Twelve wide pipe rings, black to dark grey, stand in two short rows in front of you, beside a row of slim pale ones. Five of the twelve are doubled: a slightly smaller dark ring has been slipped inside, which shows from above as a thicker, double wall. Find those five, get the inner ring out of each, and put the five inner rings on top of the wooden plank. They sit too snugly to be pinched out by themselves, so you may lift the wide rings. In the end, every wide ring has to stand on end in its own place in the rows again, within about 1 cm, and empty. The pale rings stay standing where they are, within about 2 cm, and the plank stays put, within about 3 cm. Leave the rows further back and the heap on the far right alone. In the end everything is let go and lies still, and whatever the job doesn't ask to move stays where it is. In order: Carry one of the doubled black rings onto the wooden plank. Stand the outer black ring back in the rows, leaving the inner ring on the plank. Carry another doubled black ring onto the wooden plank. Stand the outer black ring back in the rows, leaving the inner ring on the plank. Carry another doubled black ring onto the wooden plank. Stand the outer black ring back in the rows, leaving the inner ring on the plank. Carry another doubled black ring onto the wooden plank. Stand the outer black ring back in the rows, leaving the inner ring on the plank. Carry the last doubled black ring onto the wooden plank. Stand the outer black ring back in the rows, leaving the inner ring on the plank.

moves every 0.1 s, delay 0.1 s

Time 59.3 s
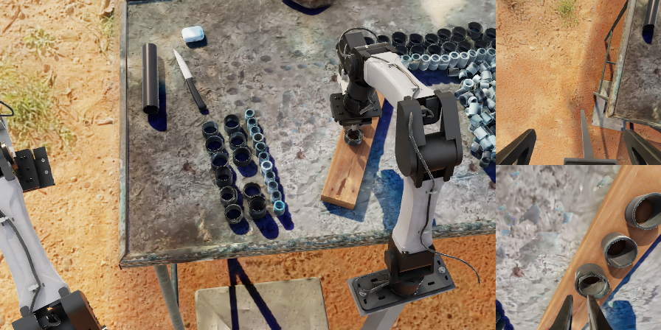C559 R557800449499600507599500511025 L399744386485588545595500530092

R515504501500501500532
R512507502499501500512
R507511501497501500500
R504516500495500499500
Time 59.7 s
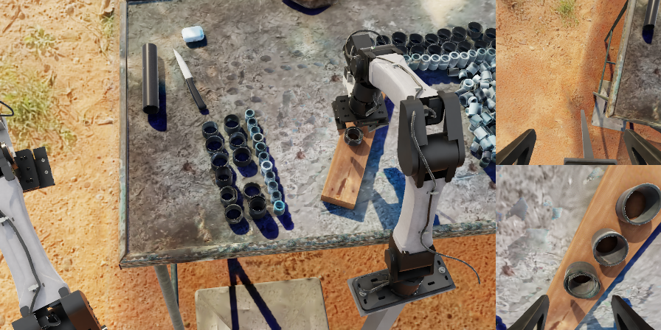C559 R560802449500600505599500511066 L399744386485588545595500530092

R504518499494501499495
R504518499494501499495
R503511501497501500492
R503506502499501500493
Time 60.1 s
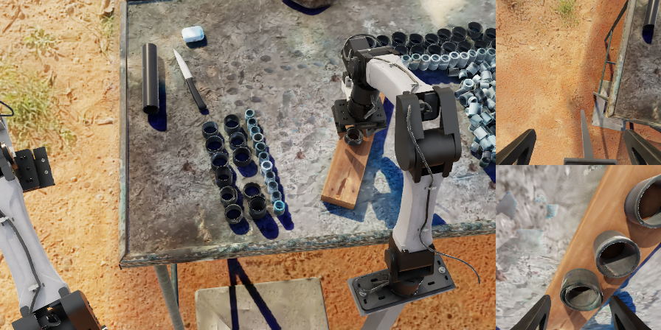C559 R560806448501600501599499511061 L399744386485588545595500530092

R503503502499501500495
R504503501
R504503501
R504503501
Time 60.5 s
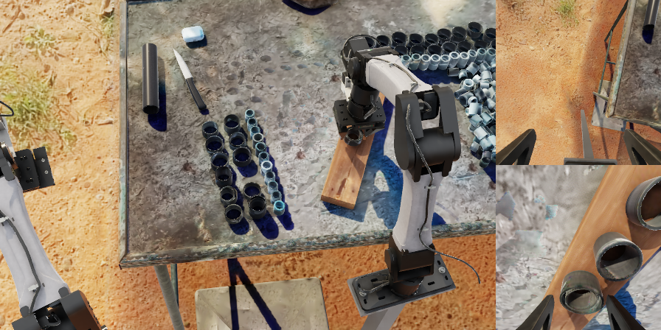C559 R560807448501600501599499511055 L399744386485588545595500530092

R503503501
R502502501
hold
hold
